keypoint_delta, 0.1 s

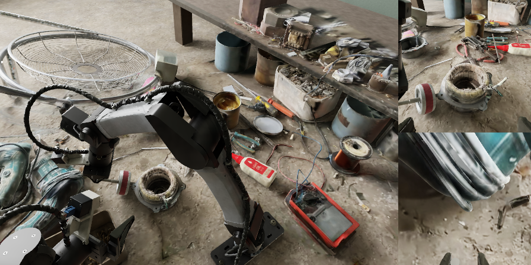R -296 634 398, -35 94 -2, -6 0 100, 24. L -191 532 244, 44 27 86, 89 1 -46, 93. Camera 702, 0 74 67, 100 0 0

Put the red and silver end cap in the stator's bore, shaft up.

R486498495561514499560514508 L500500500500500500500500500
